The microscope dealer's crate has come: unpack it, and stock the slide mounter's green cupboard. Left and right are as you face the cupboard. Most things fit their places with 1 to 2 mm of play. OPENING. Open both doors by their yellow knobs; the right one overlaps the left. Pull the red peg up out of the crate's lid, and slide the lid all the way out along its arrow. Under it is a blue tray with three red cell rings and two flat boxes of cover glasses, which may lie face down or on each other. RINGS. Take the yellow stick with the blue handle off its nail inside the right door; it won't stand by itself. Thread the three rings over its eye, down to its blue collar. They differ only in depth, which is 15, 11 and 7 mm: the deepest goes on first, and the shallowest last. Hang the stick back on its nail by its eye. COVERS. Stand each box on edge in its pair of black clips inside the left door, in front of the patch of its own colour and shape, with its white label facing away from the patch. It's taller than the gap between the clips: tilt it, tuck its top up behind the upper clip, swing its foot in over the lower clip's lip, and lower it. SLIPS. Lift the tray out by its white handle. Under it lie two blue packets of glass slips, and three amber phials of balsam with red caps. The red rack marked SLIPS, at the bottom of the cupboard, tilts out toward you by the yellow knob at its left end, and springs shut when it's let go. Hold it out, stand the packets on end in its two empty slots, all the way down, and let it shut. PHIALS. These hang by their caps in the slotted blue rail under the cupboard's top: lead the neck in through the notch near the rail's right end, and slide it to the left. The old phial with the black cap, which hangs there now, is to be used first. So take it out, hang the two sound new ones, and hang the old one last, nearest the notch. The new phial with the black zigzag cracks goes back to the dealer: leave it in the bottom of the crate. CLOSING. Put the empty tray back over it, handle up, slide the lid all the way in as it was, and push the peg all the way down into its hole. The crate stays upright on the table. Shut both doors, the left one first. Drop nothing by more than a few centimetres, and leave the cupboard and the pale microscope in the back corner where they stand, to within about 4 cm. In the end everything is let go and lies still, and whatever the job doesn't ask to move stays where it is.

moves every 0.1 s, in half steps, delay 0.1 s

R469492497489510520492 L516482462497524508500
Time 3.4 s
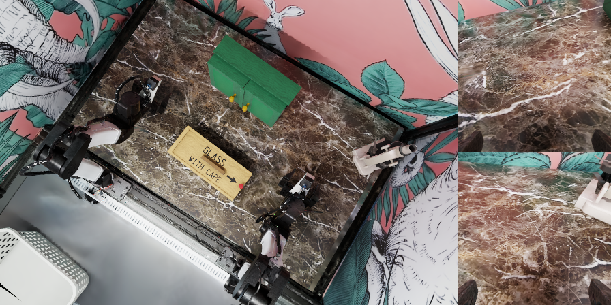C583 R565789262554545571582491444092 L434794348545548575581513443092

R439484493476520541492 L528466424493546516500
R415472489466530557488 L540448393490566521500
R415482472457540565492 L547456371486576528500
R412520446443546573488 L547478363480582537500
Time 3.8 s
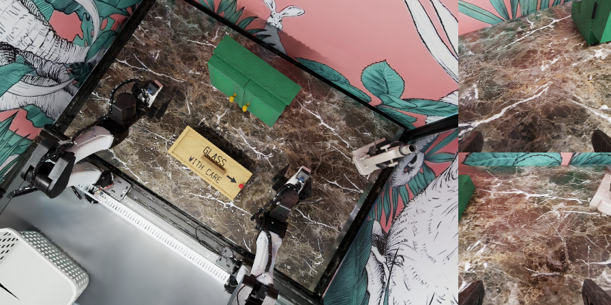C583 R555779267548555568581502441079 L438784339557549566568517429092

R407544426433548578492 L545486359477584540500
R404538421432548576488 L545492359477584540488
R403528422433548575492 L547492357477586540488
R400516425435546573489 L553498360479586538476
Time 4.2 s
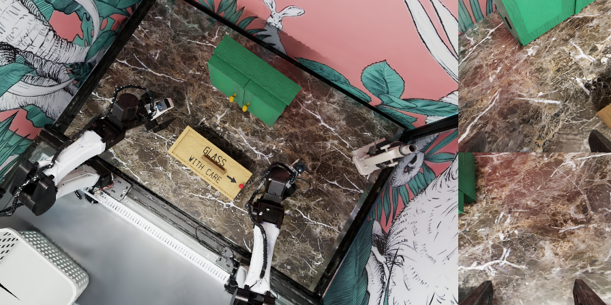C583 R541776267531585542565514425062 L449777319570564533527519406081

R393508426436544575492 L555500366479586538482
R387500429438542576488 L557510373479586538468
R384494429438542576492 L557512378480584537476
R381488432439542575488 L557508381480584534465
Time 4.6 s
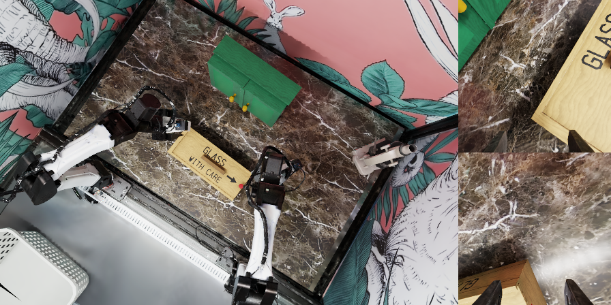C583 R529774264507598520547515413049 L460775303566575502487514402046

R381482435439540575492 L557504384482584533476
R394498439446534565492 L541518402483570525480
R411514445452528557500 L521536422484554521491
R438524452463520537500 L496542448487534516500
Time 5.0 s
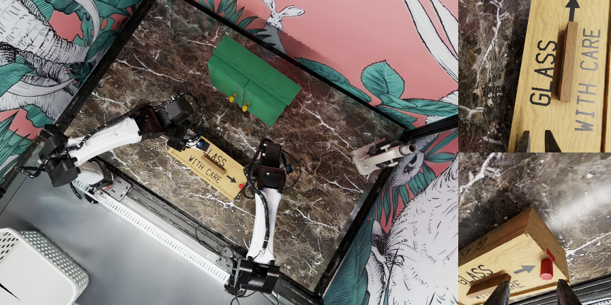C583 R515774261474597500526507404036 L473778287548584473447502415009

R459526462473512524500 L490534467492520508500
R475520466479506513500 L493512482494512503500
R483512472483504508500 L494506486494508500500
R486508477486502506500 L494506486493506501500
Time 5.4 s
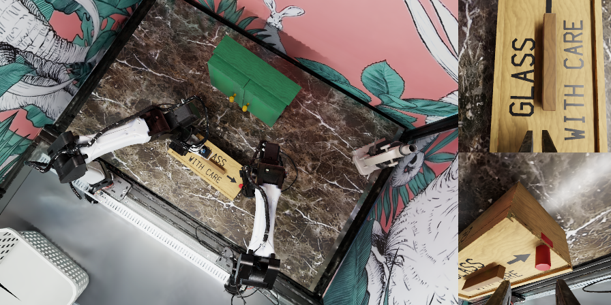C583 R512776259467594495522503402036 L472781286543585469442500418008

R489508477487502504500 L494506486493506501500
R489508477487500504500 L494506486493506501500
R490508476487500504500 L494506486493506501500
R492506480487500504500 L493506487493504501500
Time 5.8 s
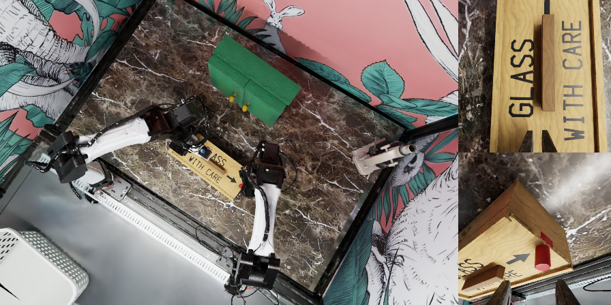C583 R511777258466594495521502402036 L472781285543584468441500419008

R493504482489500503500 L493506490494502503500
R496502487492500503500 L493504493
R497498492 L496502496
R500498494
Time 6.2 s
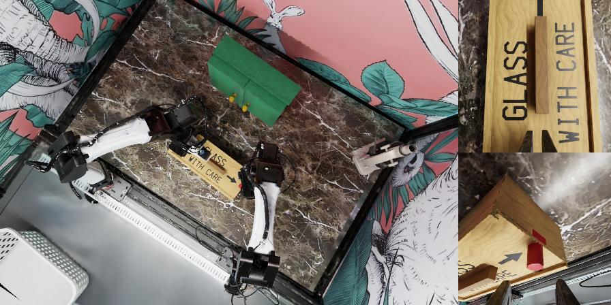C583 R510777257464593491521498402036 L472782284542584466440497420008

hold
hold
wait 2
R503512503 L500516500
R501522504 L499528499
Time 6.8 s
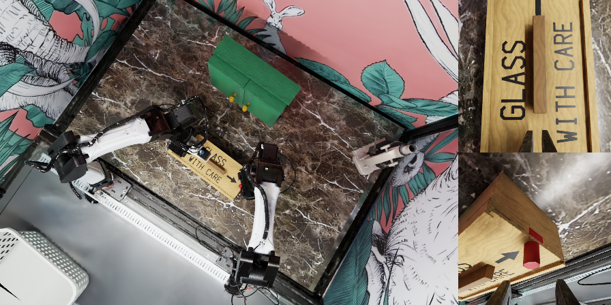C583 R510777256464593489521497402036 L471782284542584465440496420008

R501522504 L501526501
R501524510 L507520504
R503524511507500499500 L513514507504500493500
R503524511507500499500 L511514506504500493500
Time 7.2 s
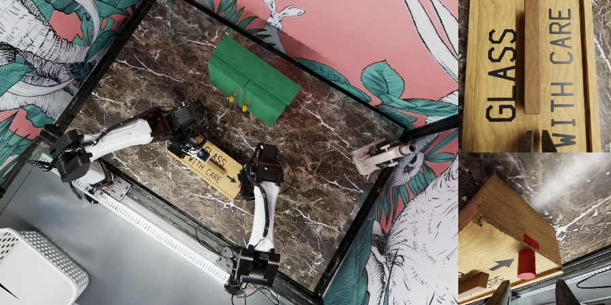C583 R510780255464592488521495402036 L470786283540584464440494420008

R503518514507500499500 L510510507504500496500
R503514517507500499500 L510506507504500496500
R503516514507500499500 L510506507504500496500
R503522511 L510512507504500496500
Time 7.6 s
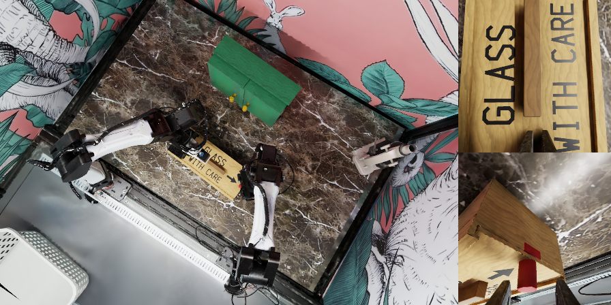C583 R510783255464593489521496402036 L470788283541584465440495420008

R503522511 L508516506
R504516513 L506516506
R504510513 L504516507
R503506511 L503516506
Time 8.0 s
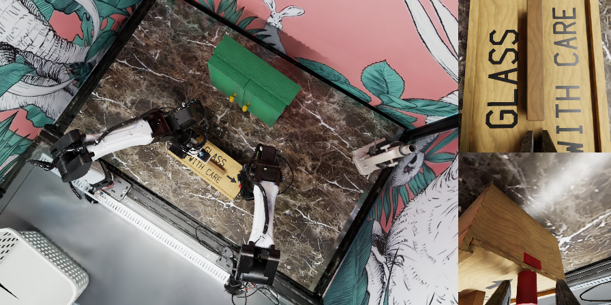C583 R510786255464593489521496402036 L471788283542583464440496420008

R501504510 L501514507
R501504510504500499493 L501514507
R501504507501502499493 L501514507
R501502504501502499486 L501514507
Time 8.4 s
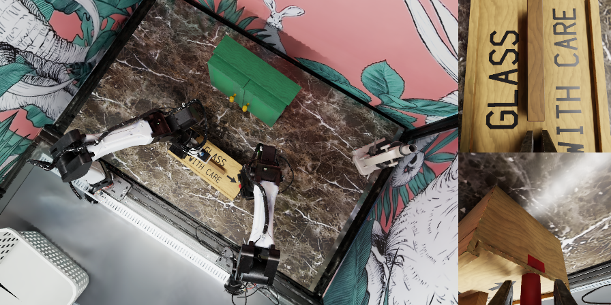C583 R510786256464593490521498402031 L471788283543583464440496420008

R501502501500500500486 L500514506
R501500501500500500486 L500514506
R500500500500500500489 L500514506
R500500503500500500490 L499514507
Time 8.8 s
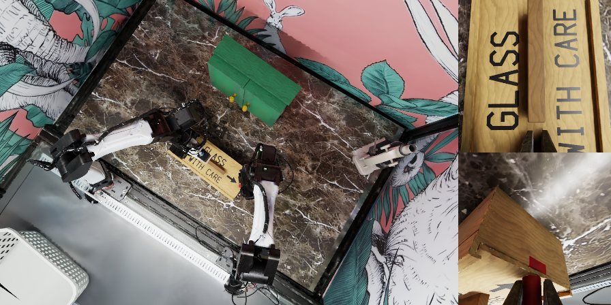C583 R510786256464593490521498402015 L471788283543583464440497420008

R501500501500500500491 L499514507
R501500501500500500494 L499514507
L499514507
L499514507
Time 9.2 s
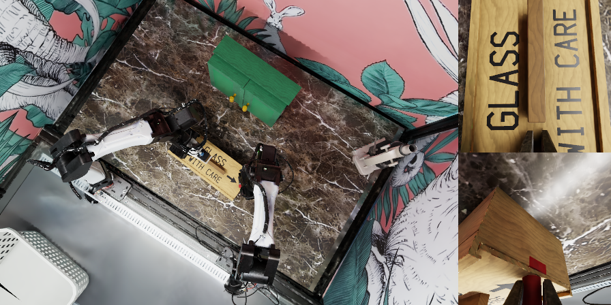C583 R510786256464593490521498402015 L471788283543583464440497420008

L499514507
L499514507
L499514507
L499514507
L499514507
L499514507
L499514507
L499514507
L499514507
L499514507
L499514507
L499514507
R500484500 L499514507
R500470500 L499514507
R500452500 L499514507
R500440500 L499514507
R500428500 L499514507
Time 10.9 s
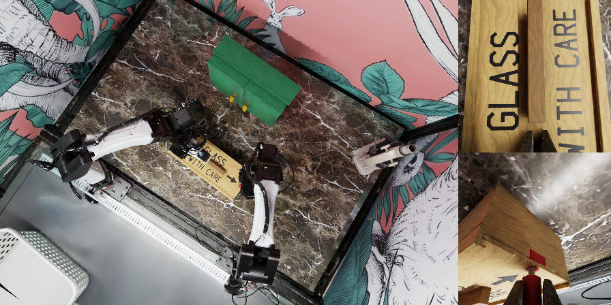C583 R510783256464593489521496402015 L471788283543583464440497420008

R499422499 L497514506
R497438494 L497514506
R496462482 L497514506
R494478475 L497514506
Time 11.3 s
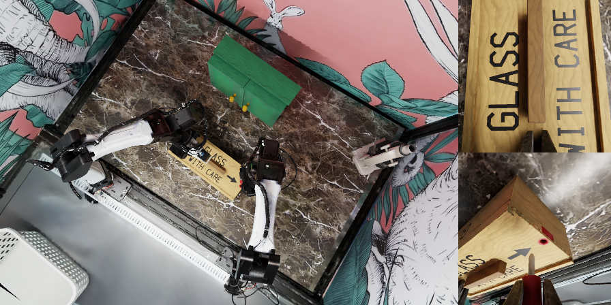C583 R511775259465593492521499402015 L471788283543583464440497420008

R496480479 L497514506
R530486493518486487490 L497514506
R564492501538470473490 L497514506
R592498513555456462490 L497514506
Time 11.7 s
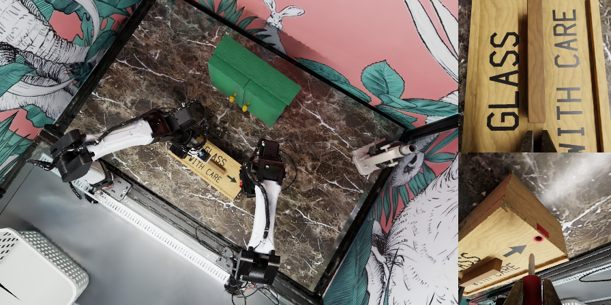C583 R511774258466594492524500403015 L471788283543583464440497420008

R609502524567448453490 L497514506
R613508537571442449490 L497506506
R614508544574438446490 L497498506
R617508552576436444490 L497498506
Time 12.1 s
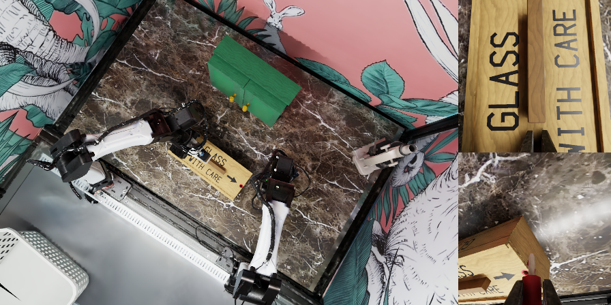C583 R525776257481597513545520413015 L471788283543583464440497420008

R617506558578436442490 L497498506
R616506562579434441490 L497498506
R613504568584432439490 L497498506
R609506572586432439490 L497498506
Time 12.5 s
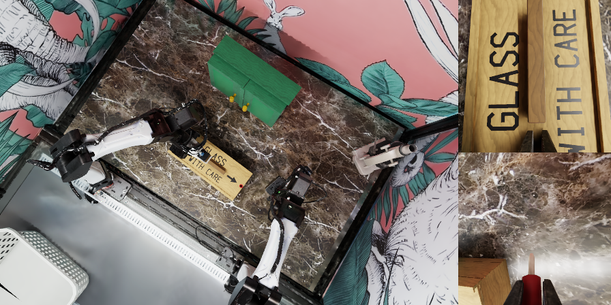C583 R544785258496591541572531439015 L471788283543583464440497420008

R607504574588430438490 L497498506
R589496572579436444490 L499498504
R572490567569444448490 L499498504
R555480558562450452490 L499498504
